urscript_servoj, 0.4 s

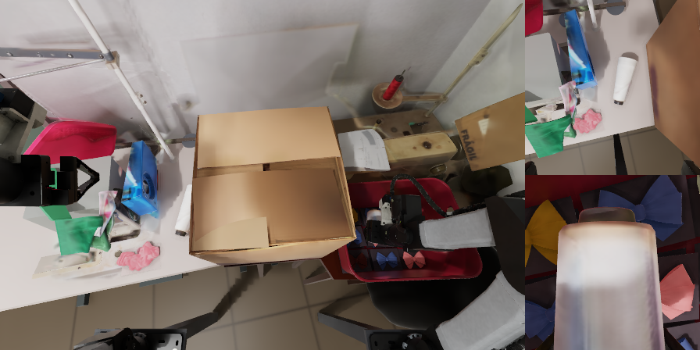R joints -4 117 34 8 1 5, 292 -334 88, 27 -4 -96, -16 -99 0, 61. L joints 12 77 99 -83 7 11, 280 350 512, 49 -2 -87, -2 -100 1, 93. Camera 112 31 850, 45 0 -89, 0 -100 0
servoj([-0.0741, 2.0348, 0.5900, 0.1431, 0.0205, 0.0828]) # right
rq_move(88) # right
servoj([0.2143, 1.3518, 1.7298, -1.4564, 0.1219, 0.1976]) # left
rq_move(0) # left

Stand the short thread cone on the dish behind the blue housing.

servoj([-0.0812, 1.7534, 0.6088, -0.1665, 0.0082, 0.0632]) # right
rq_move(201) # right
